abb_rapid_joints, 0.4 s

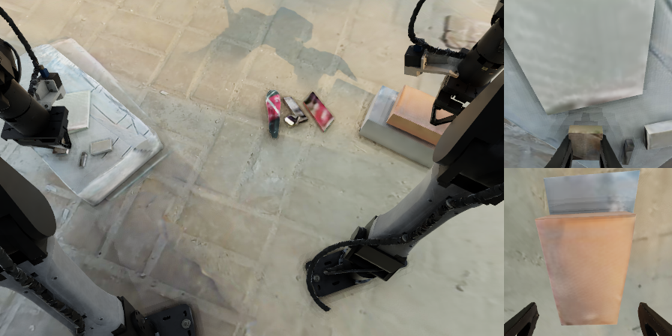R joints -47 105 96 -83 0 -89, 227 -465 156, -1 1 -100, 67 -74 -2, 92. L joints 9 119 104 -75 0 26, 396 283 100, -1 0 -100, -28 -96 0, 26. Camera -2 15 697, 36 -13 -92, -31 -95 2
T_ROB_R: MoveAbsJ [-47.4,104.8,96.4,-82.6,-0.2,-89.3], vmax, fine, tool0;
T_ROB_R: g_MoveTo 92.3;
T_ROB_L: MoveAbsJ [9.2,119.5,104.2,-75.0,0.1,25.6], vmax, fine, tool0;
T_ROB_L: g_MoveTo 25.8;

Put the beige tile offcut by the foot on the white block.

T_ROB_R: MoveAbsJ [-47.4,104.0,96.1,-82.4,0.1,-89.5], vmax, fine, tool0;
T_ROB_R: g_MoveTo 93.0;
T_ROB_L: MoveAbsJ [10.1,120.2,104.2,-73.9,0.1,25.9], vmax, fine, tool0;
T_ROB_L: g_MoveTo 40.8;
